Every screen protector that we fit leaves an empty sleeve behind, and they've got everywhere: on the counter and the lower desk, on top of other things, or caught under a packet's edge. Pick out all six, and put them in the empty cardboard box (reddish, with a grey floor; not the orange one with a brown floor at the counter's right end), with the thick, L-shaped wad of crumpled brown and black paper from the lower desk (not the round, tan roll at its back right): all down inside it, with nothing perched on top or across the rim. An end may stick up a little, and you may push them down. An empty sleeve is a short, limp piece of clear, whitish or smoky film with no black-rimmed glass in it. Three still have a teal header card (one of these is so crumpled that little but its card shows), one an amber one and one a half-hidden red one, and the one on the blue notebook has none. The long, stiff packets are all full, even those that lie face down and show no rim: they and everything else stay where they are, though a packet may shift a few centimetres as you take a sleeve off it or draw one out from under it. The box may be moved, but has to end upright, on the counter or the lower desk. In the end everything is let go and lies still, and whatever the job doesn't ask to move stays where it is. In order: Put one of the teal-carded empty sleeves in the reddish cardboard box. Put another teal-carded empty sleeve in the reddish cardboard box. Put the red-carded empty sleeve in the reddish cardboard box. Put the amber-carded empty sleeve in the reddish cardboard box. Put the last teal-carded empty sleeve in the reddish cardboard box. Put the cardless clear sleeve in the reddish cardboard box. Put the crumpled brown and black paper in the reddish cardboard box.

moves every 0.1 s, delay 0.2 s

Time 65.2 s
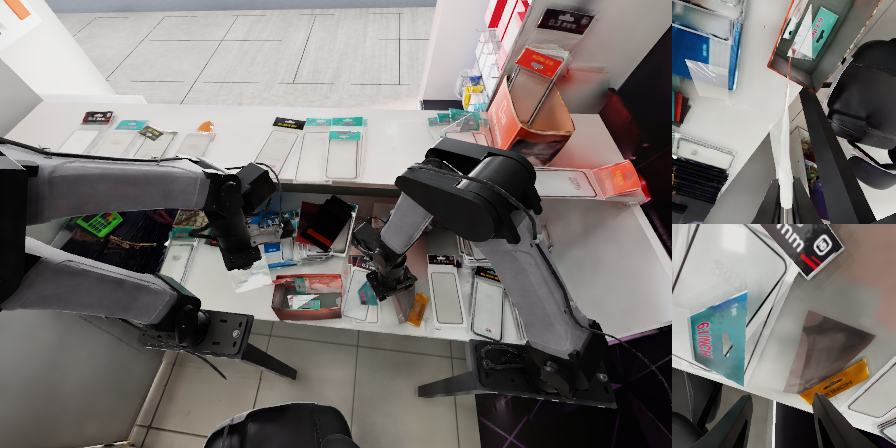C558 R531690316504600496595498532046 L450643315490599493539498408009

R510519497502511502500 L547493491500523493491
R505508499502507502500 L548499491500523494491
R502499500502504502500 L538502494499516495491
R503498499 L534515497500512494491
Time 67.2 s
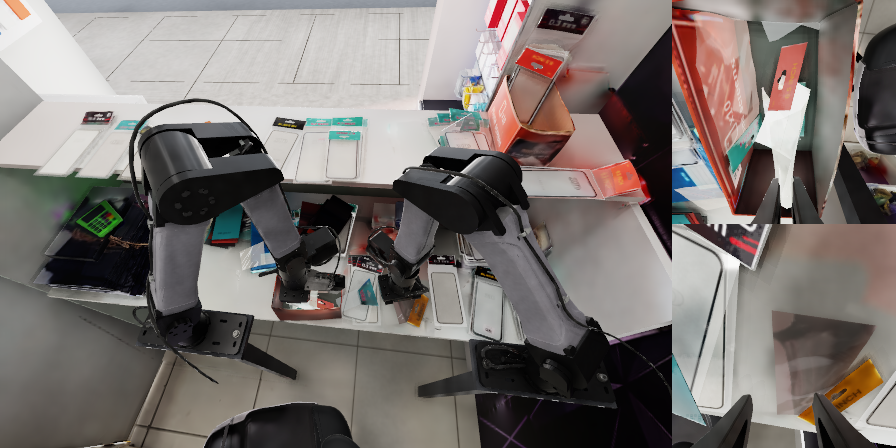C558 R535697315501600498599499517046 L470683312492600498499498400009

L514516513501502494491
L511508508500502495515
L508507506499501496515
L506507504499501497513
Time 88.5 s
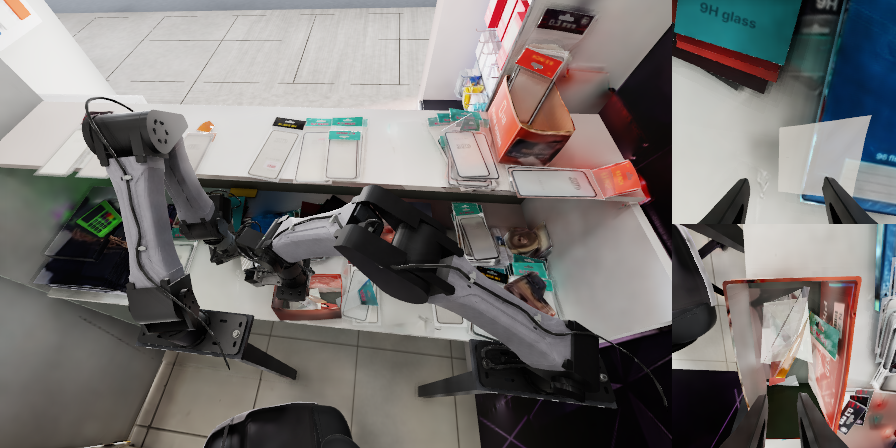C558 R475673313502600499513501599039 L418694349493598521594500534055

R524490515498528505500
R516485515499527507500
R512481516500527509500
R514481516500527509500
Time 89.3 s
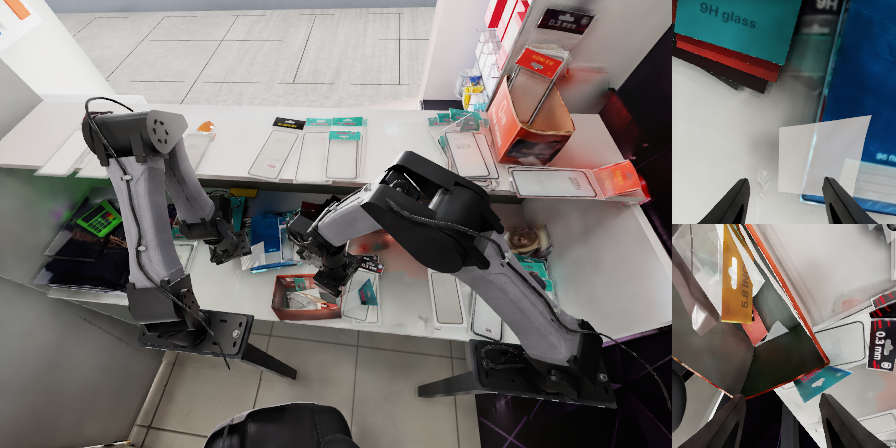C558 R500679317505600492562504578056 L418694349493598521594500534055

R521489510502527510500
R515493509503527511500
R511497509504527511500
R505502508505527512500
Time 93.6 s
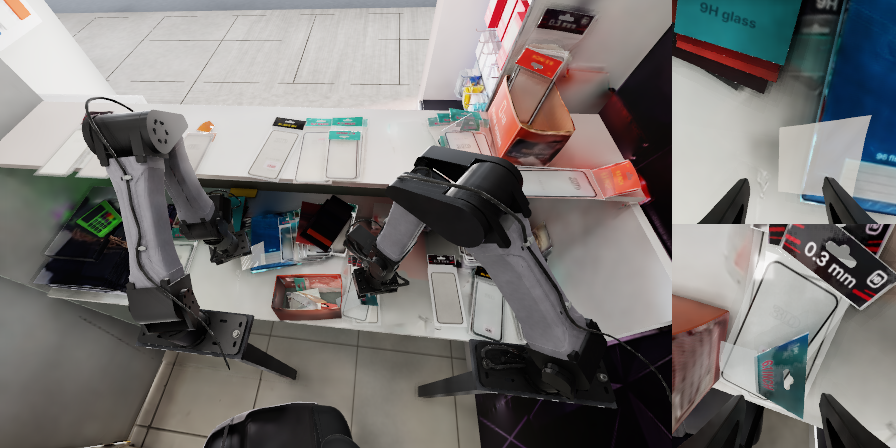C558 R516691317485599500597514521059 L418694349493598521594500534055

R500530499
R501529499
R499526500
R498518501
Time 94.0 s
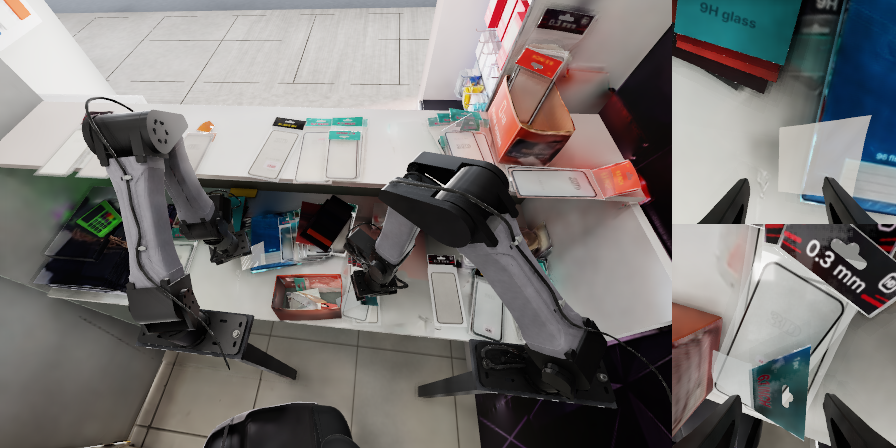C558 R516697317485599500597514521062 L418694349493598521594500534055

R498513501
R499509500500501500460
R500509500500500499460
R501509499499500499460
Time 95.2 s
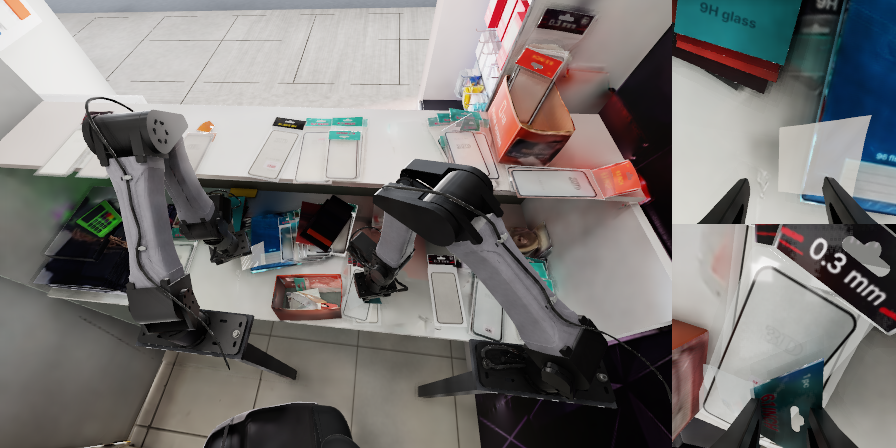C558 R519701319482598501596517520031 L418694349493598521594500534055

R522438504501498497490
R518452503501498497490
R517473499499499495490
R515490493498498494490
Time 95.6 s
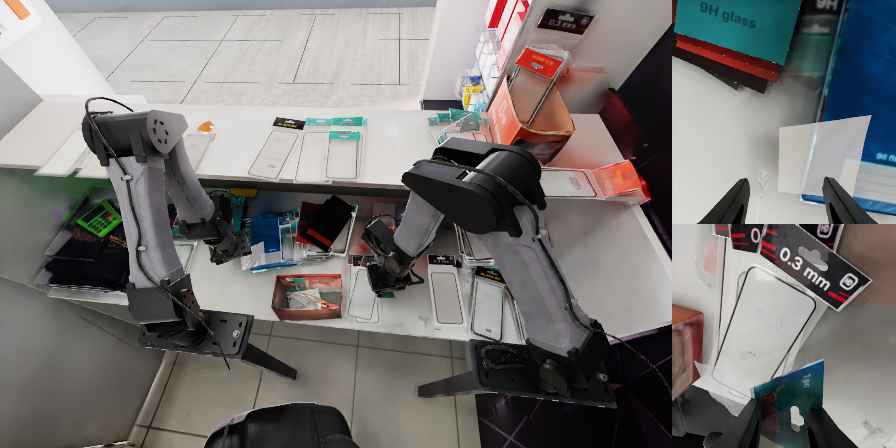C558 R525686321482598502597517519031 L418694349493598521594500534055

R513494491498498495490
R511493494499498496490
R510493495499498496490
R507492497500499497490
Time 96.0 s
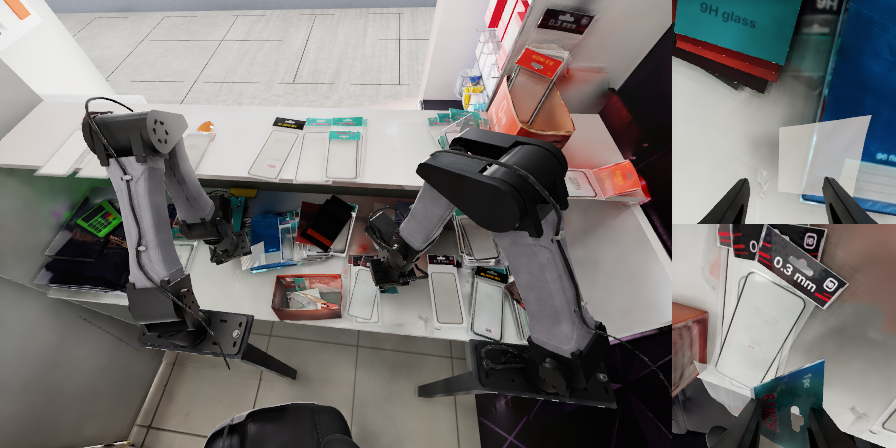C558 R527686320485599500597515519031 L418694349493598521594500534055

R502492501
R500495502
R500498501
hold
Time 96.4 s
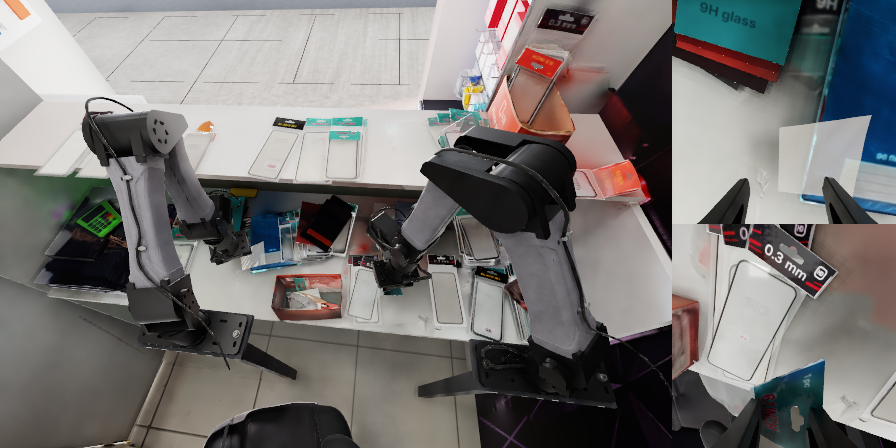C558 R528684319487599500597513520031 L418694349493598521594500534055

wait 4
R496484499500502502490
R493468498499503503490
R478461498499505503490
R464463497498507503490
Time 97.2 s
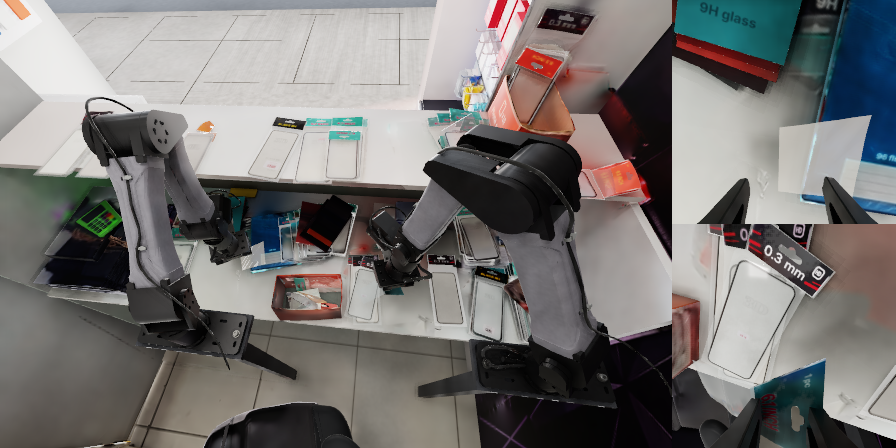C558 R528680319487599500597513520031 L418694349493598521594500534055

R456477492497507502490
R453486491496506501490
R461491493496507501490
R461495495497508500490
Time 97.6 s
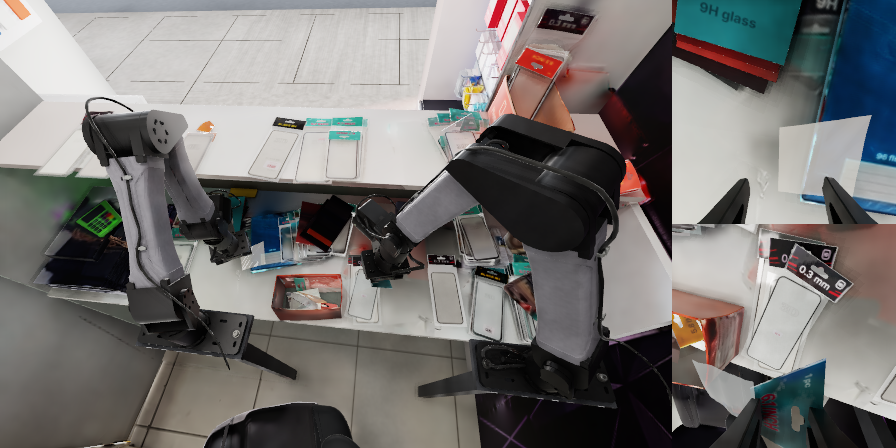C558 R516670319484599502597516517031 L418694349493598521594500534055

R461500493496508499490
R462505491496507499490
R462507490496507498490
R463506490497507498490
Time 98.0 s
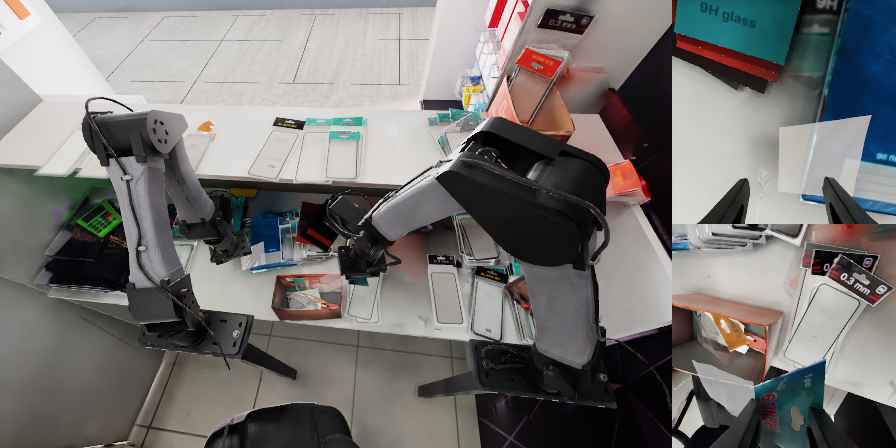C558 R502665319480598503597519513031 L418694349493598521594500534055

R462505491497507498490
R460509491498507498490
R460514491498508498490
R469518491498508497490
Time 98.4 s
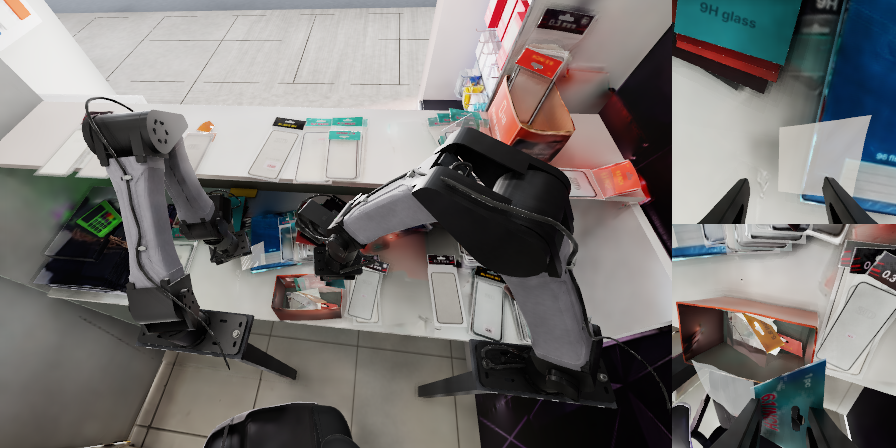C558 R489663317478598503597521509031 L418694349493598521594500534055

R483533492498506496490
R494545494498505496490
R499544497498504497490
R497547499500503499490
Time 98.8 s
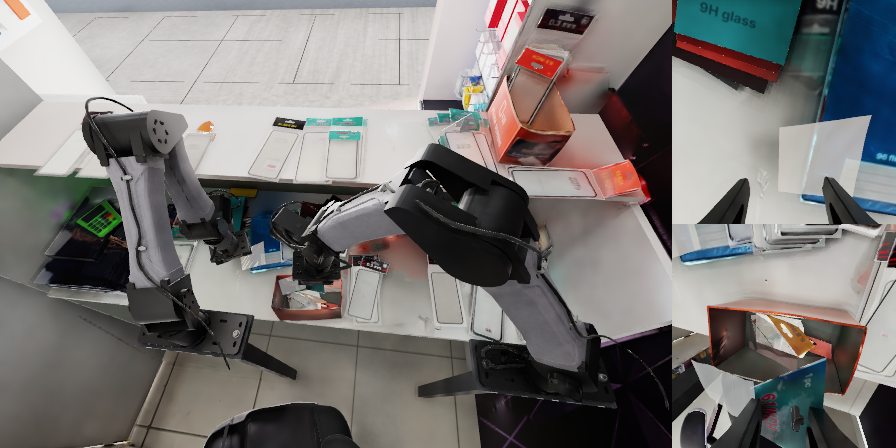C558 R482668315481598503598519505031 L418694349493598521594500534055

R491545502502502502490
R490548503502502503490
R492551502502501503490
R491548502502501504490
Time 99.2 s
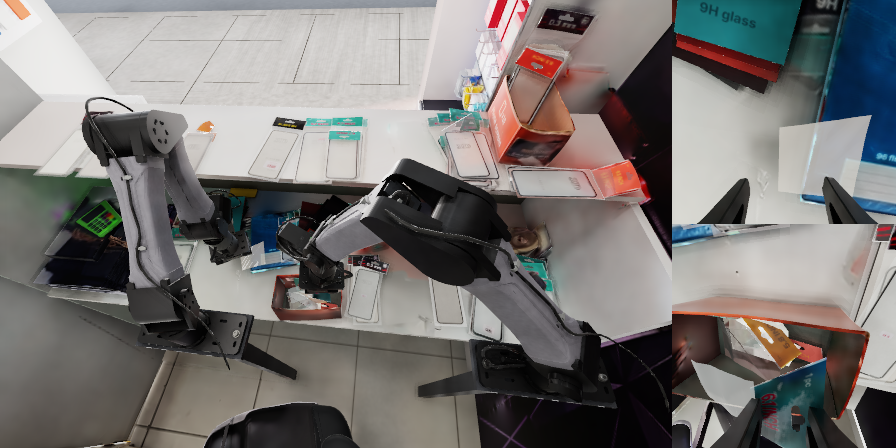C558 R485680314485599501599515503031 L418694349493598521594500534055

R489544504502501505490
R487532504502501505490
R486521505502501505490
R486512505502501505520
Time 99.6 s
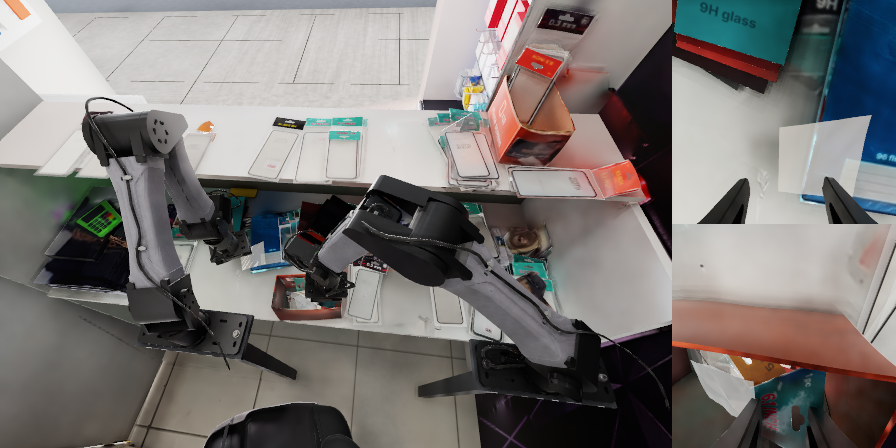C558 R486692313486599501599514503031 L418694349493598521594500534055

R487510504502501504520
R489511503502501503518
R491512502501501503500
R494511501
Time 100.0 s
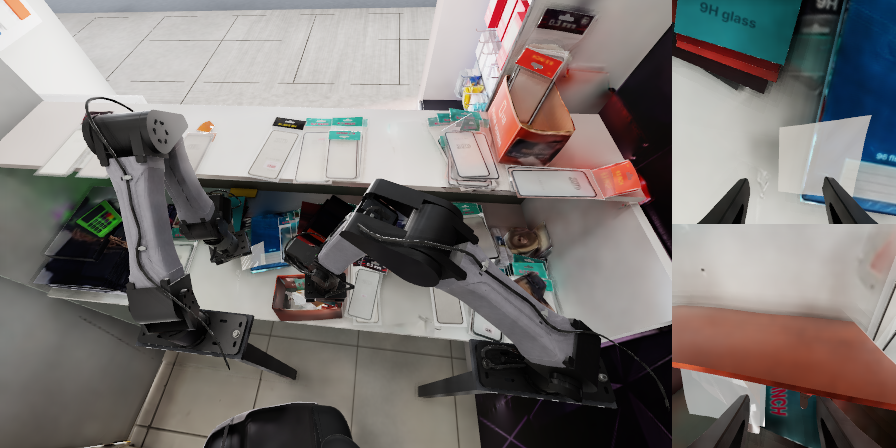C558 R484692314484599502599516503049 L418694349493598521594500534055

R497508499
R498490498
R498473499
R499458499
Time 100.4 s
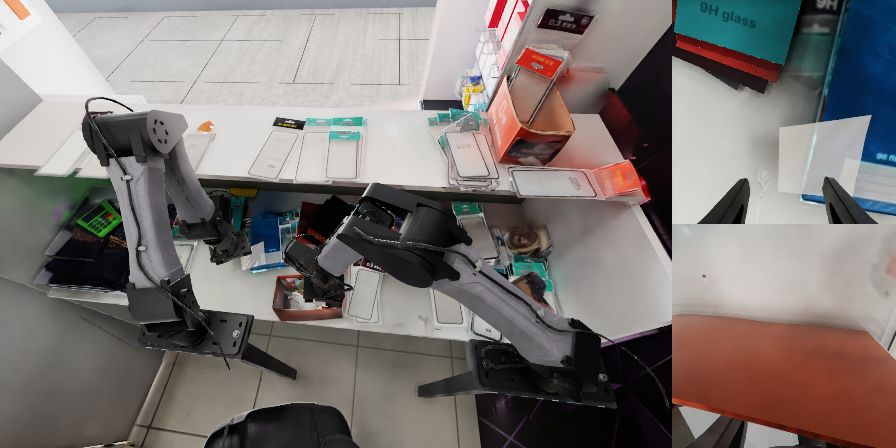C558 R483694315482598503598518502050 L418694349493598521594500534055

R498443499
R499430499
R502427497
R508449494499500497500
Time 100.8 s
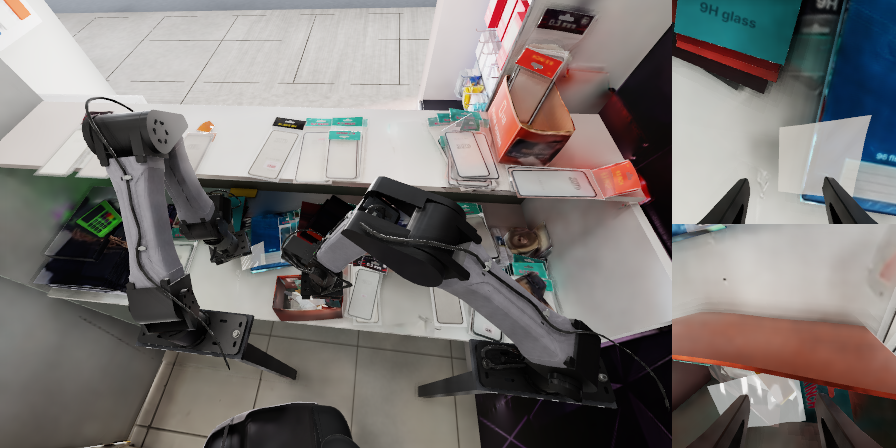C558 R481684316479598504598521502050 L418694349493598521594500534055

R513471491498500495500
R516489490497500494500
R516493491497499494500
R514492493498499495500
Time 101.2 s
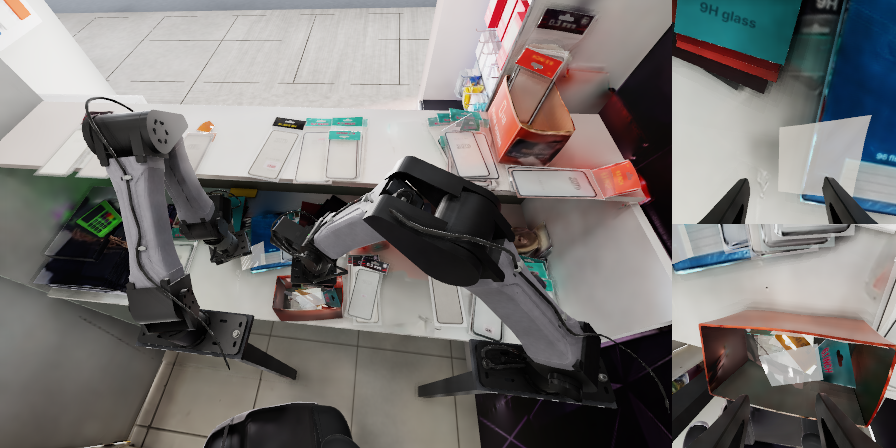C558 R479673317477597505597522502050 L418694349493598521594500534055

R512492494498499496500
R509491495499499497500
R504490498
R500491501
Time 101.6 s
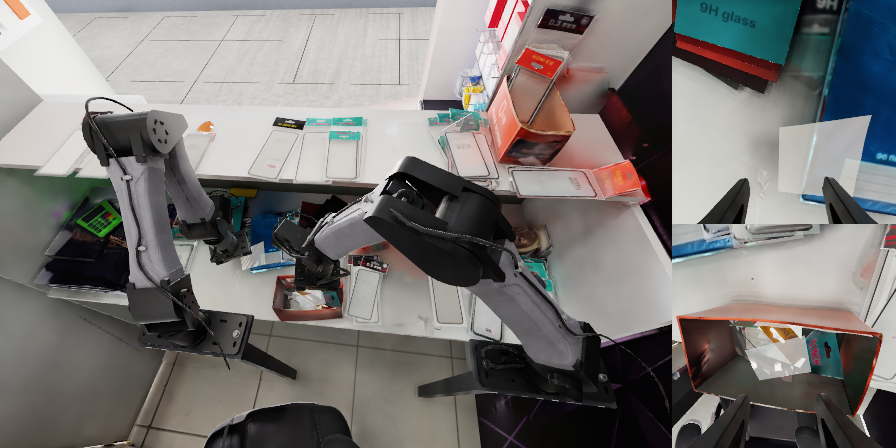C558 R482673315482598502598518502050 L418694349493598521594500534055

R499495501
hold
R501502500
R500502500
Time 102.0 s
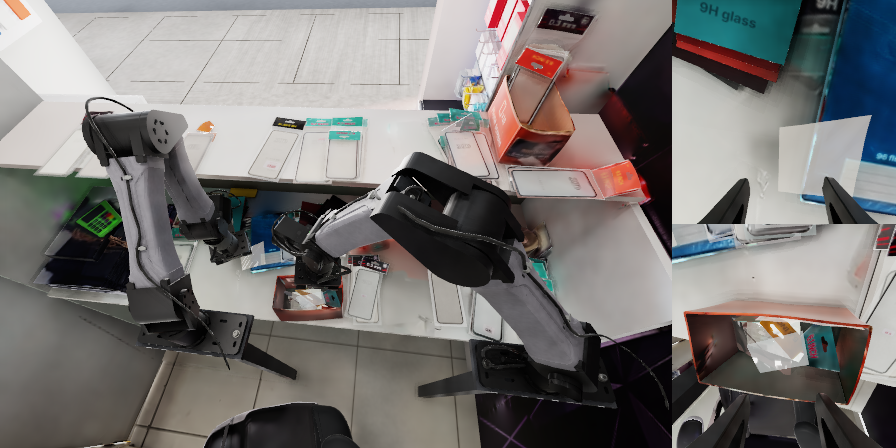C558 R482671315481598503598519502050 L418694349493598521594500534055

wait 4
L503500501500501500492
L505500501501502500492
L506501502
L508501502
L510502503501502501500
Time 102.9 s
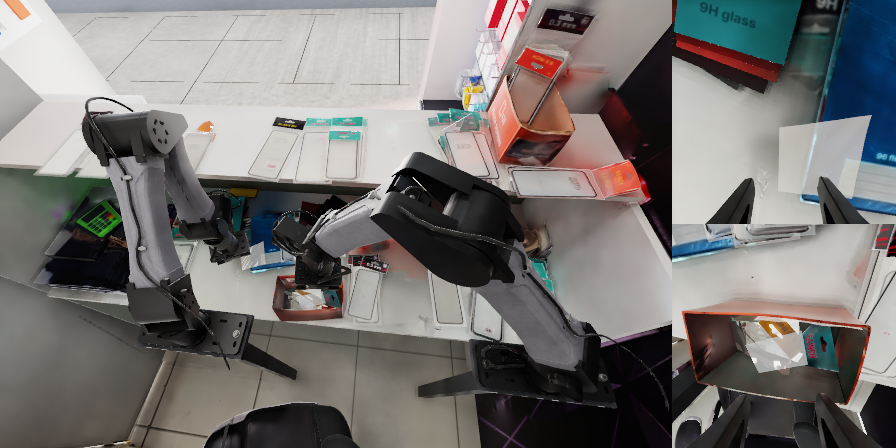C558 R482671315482598503598518502050 L418694349493598521594500533048

L509502503
L508502504501501501500
L507502505502501501500
L506502506
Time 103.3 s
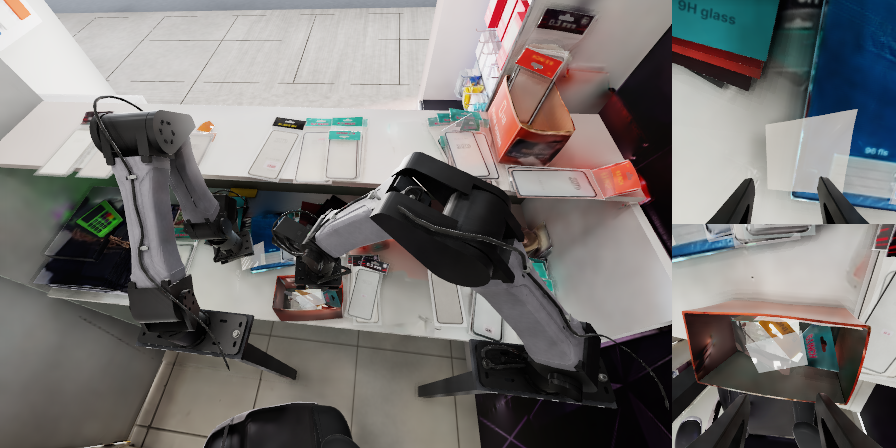C558 R482671315482598503598518502050 L422695349494598521595499530048

L506502507503501501500
L506501509503501501500
L506501510504501501500
L507501511504501501500
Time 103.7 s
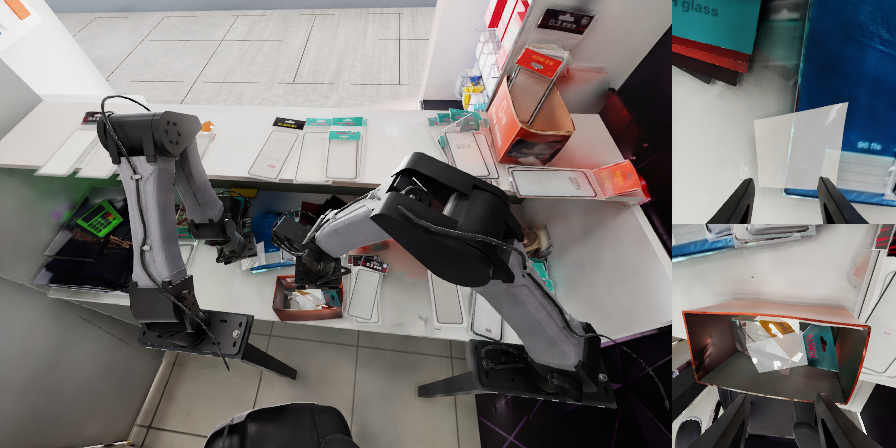C558 R482671315482598503598518502050 L424695348495598520596499528048

L507501512504500502500
L506501512505500502500
L506501514505500502500
L506501513505500502500
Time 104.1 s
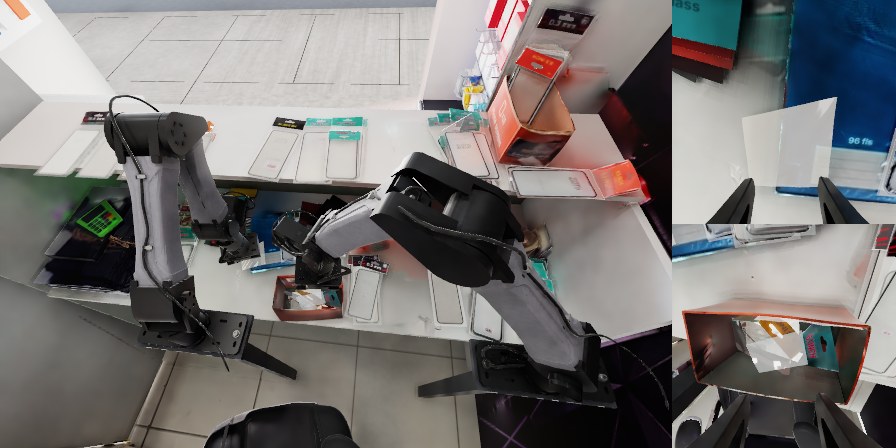C558 R482671315482598503598518502050 L427696348495598520597499525048

L505500514505500502500
L506500515505500502500
L506500515505500502500
L506500514505500502500
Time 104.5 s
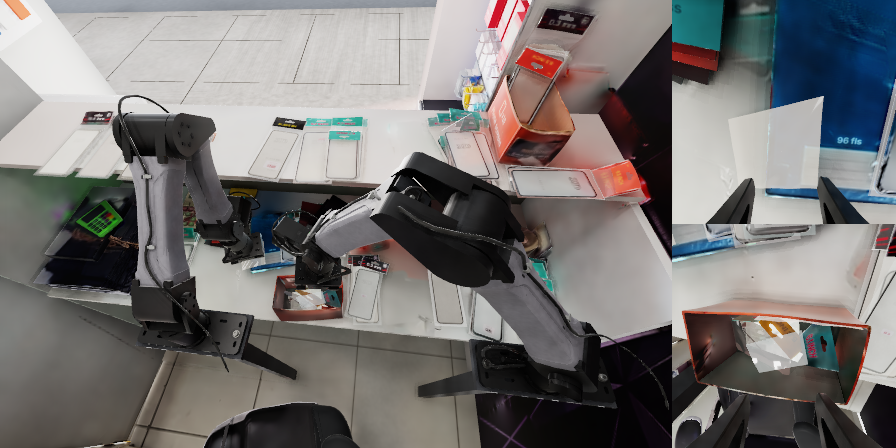C558 R482671315482598503598518502050 L429696349495598521597499524048

L506501513505501502500
L506501513505500502500
L505501513505500501500
L503502514505500501500
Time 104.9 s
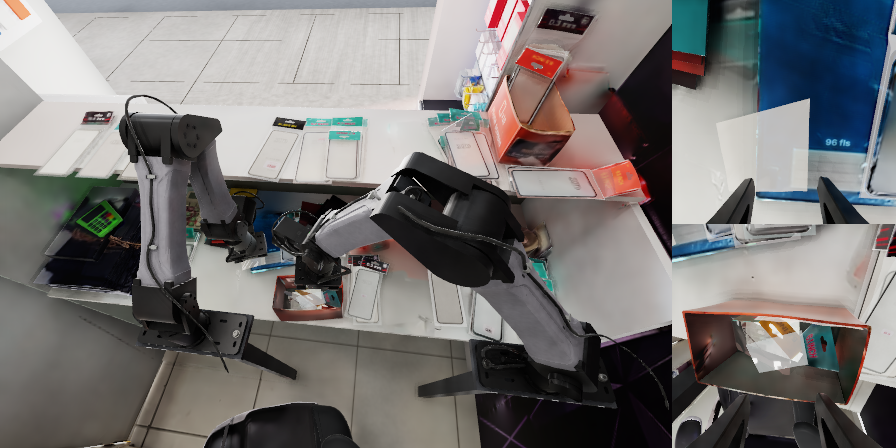C558 R482671315482598503598518502050 L431697350495598522598500522048

L501504513505499501500
L501507512505499501500
L500507512505499501500
L500507512505499501500
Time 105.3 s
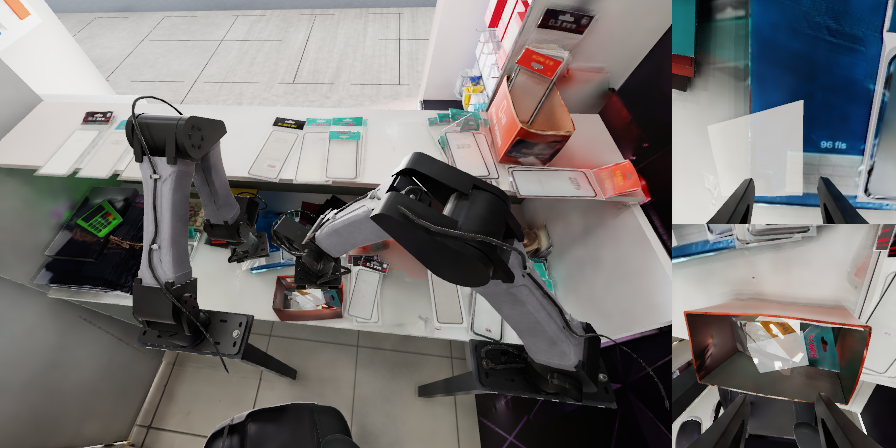C558 R482671315481598503598518502050 L432698350496597522598500521048

L500506514505499501500
L500507514505499501500
L500507513505499501500
L500507512505499501500
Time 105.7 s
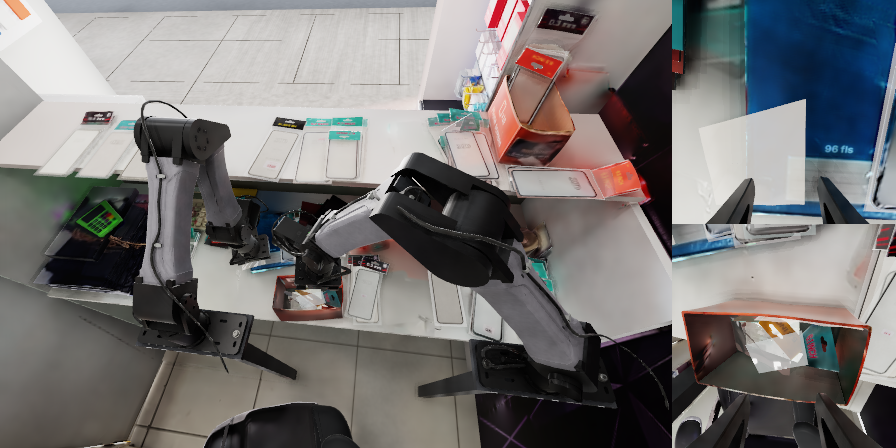C558 R482671315482598503598518502050 L432701350496597522598500521048

L500507511505499501500
L500500500500500500500
hold
hold
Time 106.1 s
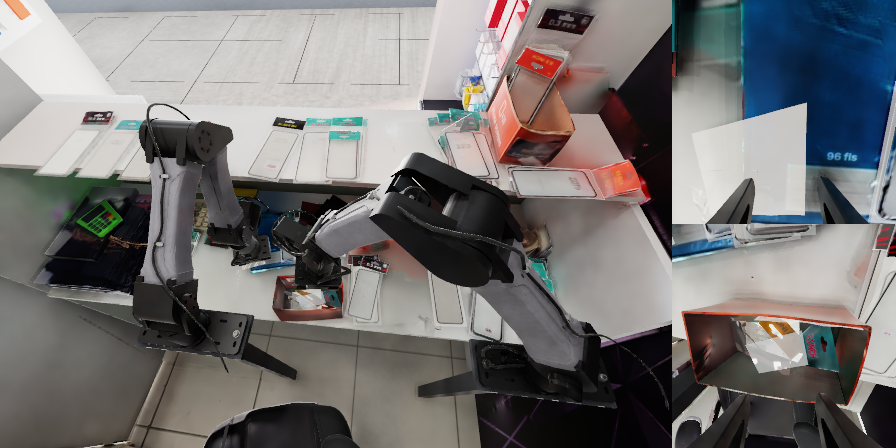C558 R482671315482598503598518502050 L432702350495597522598500521048

hold
L500501501
L500503501
L500503501501500500460
L501503501500500500460
L502504499499500499471
L502504498499500499490
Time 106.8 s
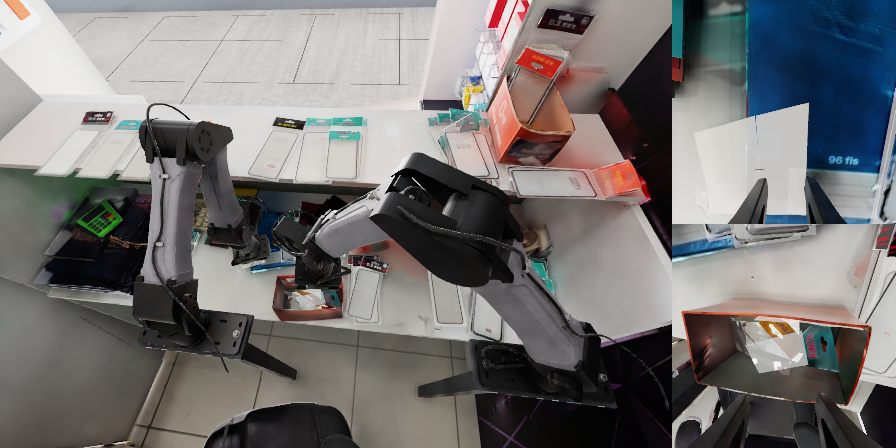C558 R482671315482598503598518502050 L431702351494597524598501522009

L502504498499500499491
L501503499499500499491
L500490488
L499476478
L499462469
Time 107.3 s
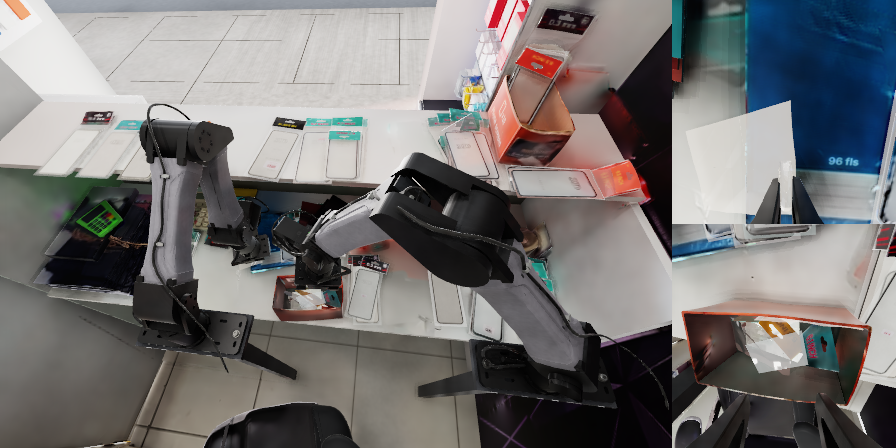C558 R482671315482598503598518502050 L431702351494597524598501522009

L498451469
L502446482504503500491
L504445486504506501491
L505462491502505501491
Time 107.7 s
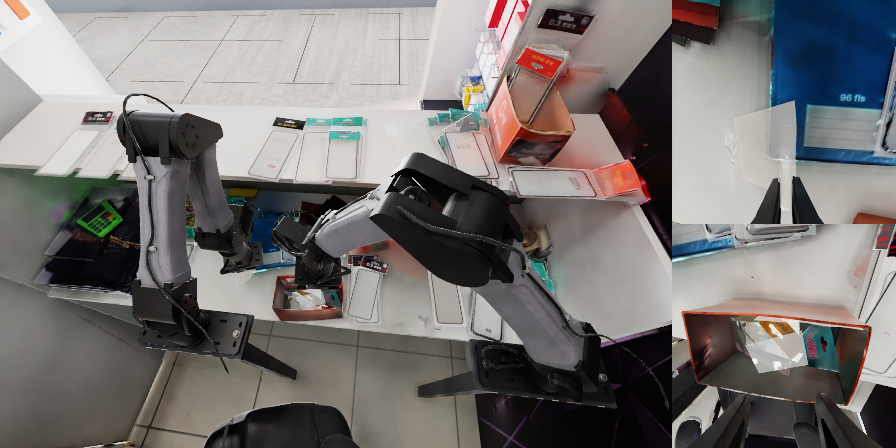C558 R482671315482598503598518502050 L430690339494598521598501522009

L502479493500504501491
L499495492498502501491
L499497494
L499496498
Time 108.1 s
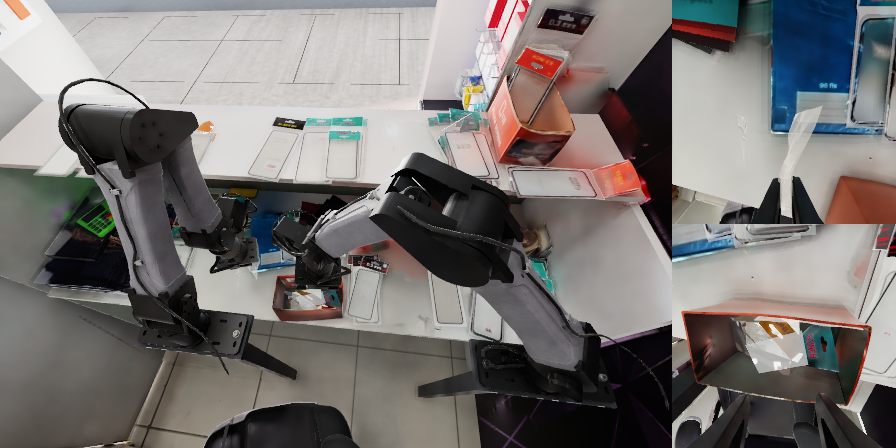C558 R482671315482598503598518502050 L431681337495597523598501519009

L500496498
L500496500
L500496502
L501497504
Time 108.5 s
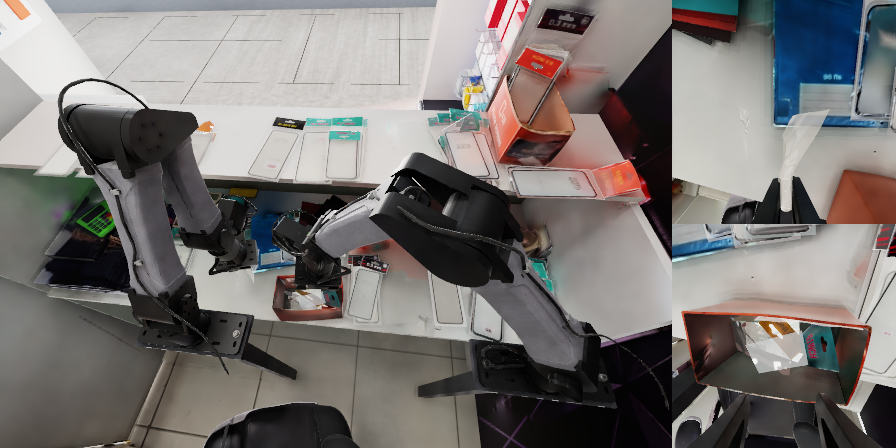C558 R482671315482598503598518502050 L431681335494598521598502518009

L500498502
hold
hold
hold
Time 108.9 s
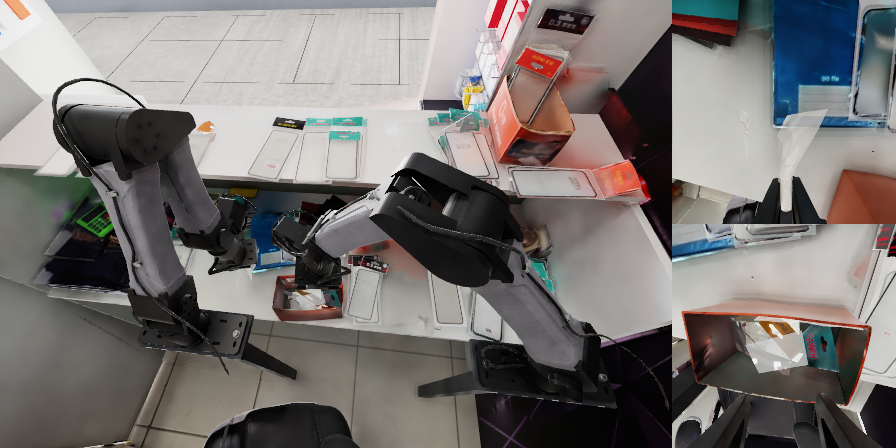C558 R482671315482598503598518502050 L431680336495597523598501517009

hold
hold
hold
hold
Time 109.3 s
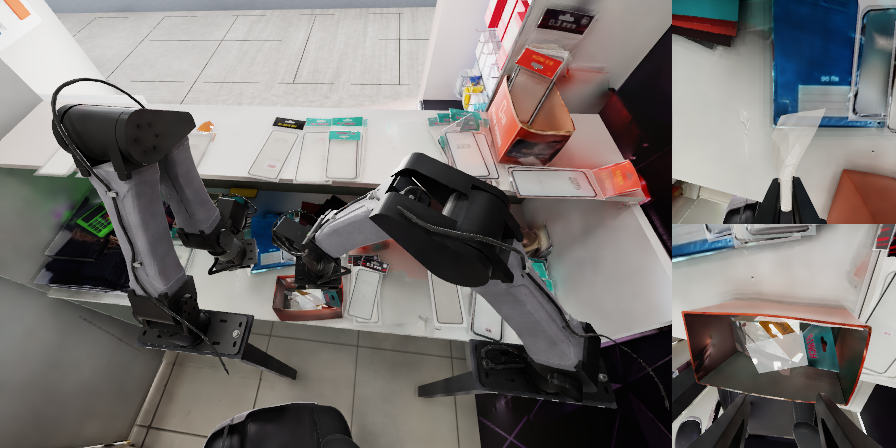C558 R482671315482598503598518502050 L431680336495597523598501517009

hold
hold
hold
hold
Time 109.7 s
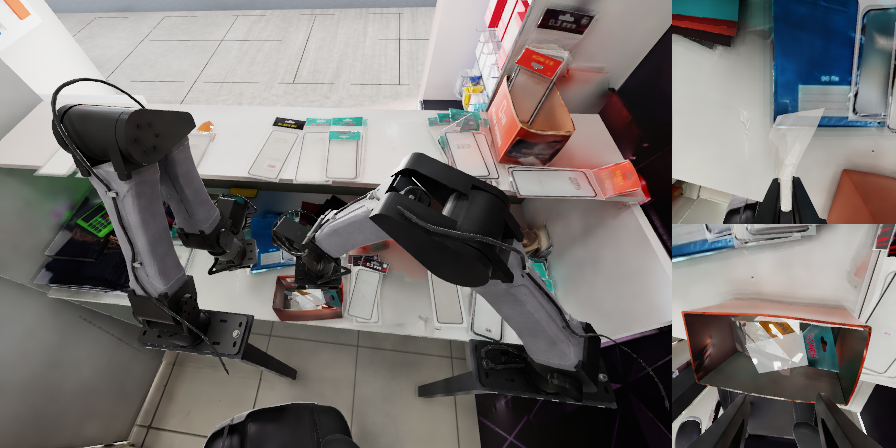C558 R482671315482598503598518502050 L431680336495597523598501517009

hold
hold
hold
hold
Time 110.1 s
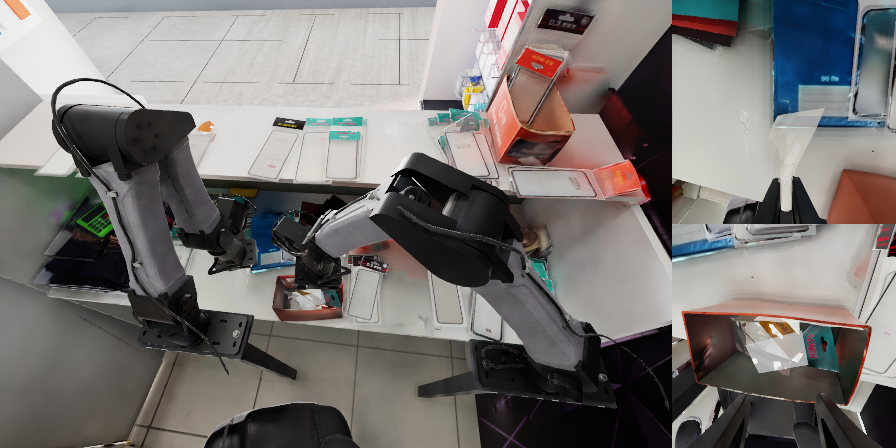C558 R482671315482598503598518502050 L431680336495597523598501517009

hold
hold
hold
hold
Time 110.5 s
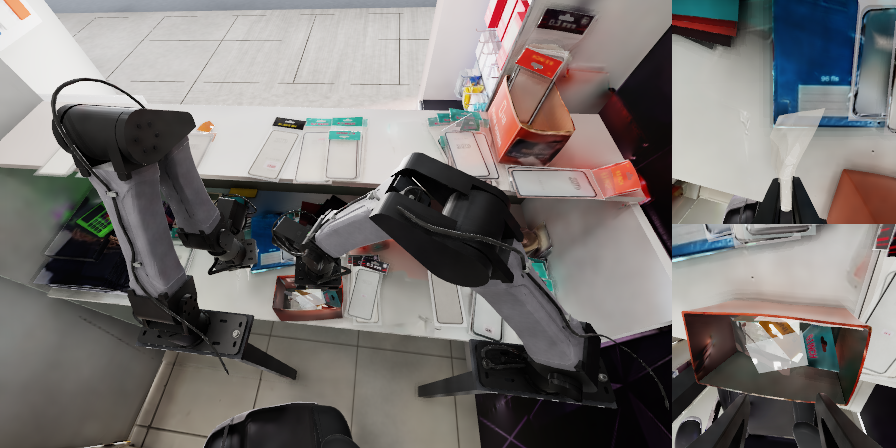C558 R482671315482598503598518502050 L431680336495597523598501517009

hold
hold
hold
hold
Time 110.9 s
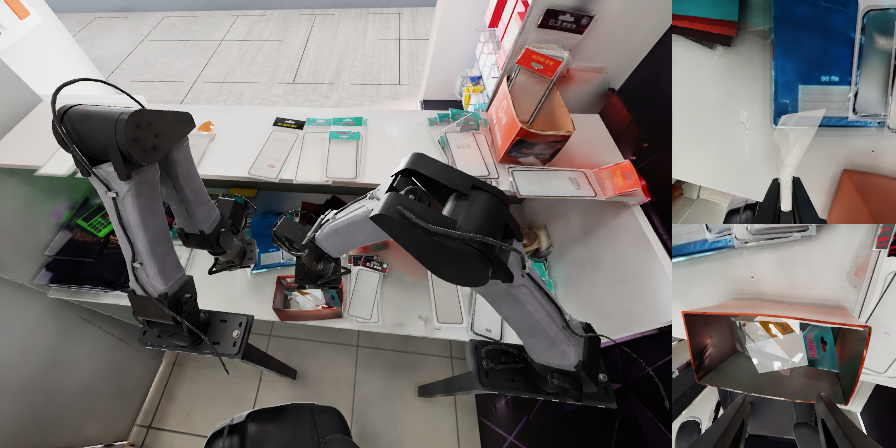C558 R482671315482598503598518502050 L431680336495597523598501517009

hold
hold
hold
hold
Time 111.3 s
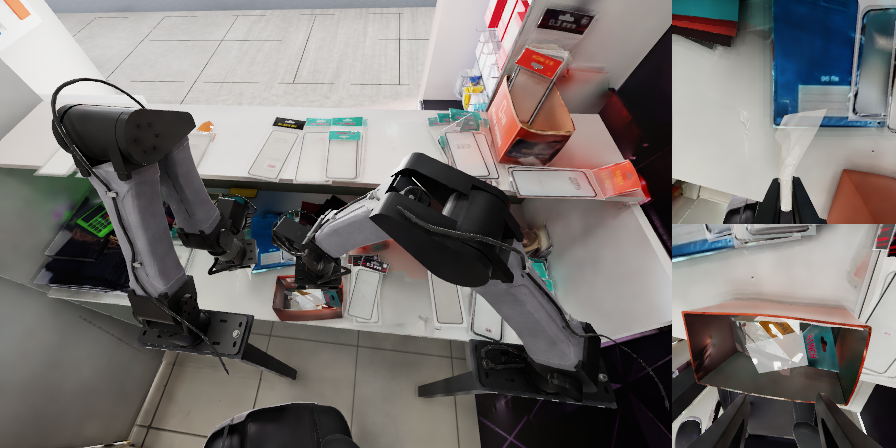C558 R482671315482598503598518502050 L431680336495597523598501517009

hold
R515501500499499499516 L502489491
R528502500499498498516 L504477481
R534502499499497497509 L504475480
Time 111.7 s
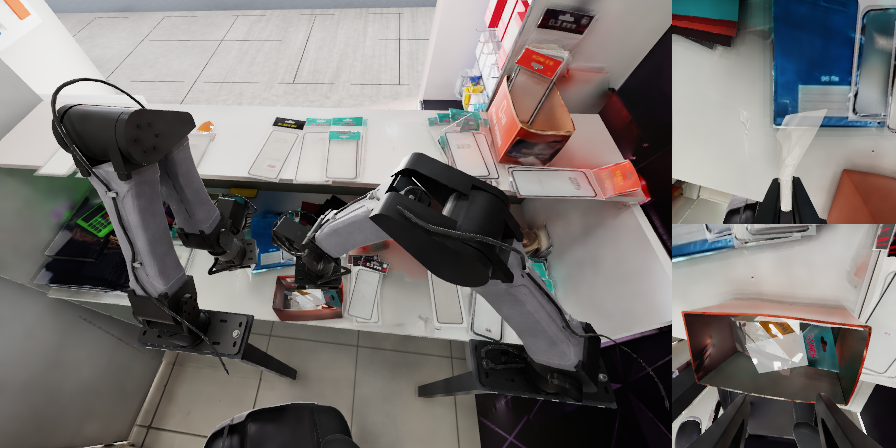C558 R482671315482598503598518503058 L431680336495597523599501517009

R538496502499496498500 L503476475
R535487508500496500500 L502479471495498501491
R530482509501496502500 L501480472495498501491
R531483508501495502500 L501483474494502503491
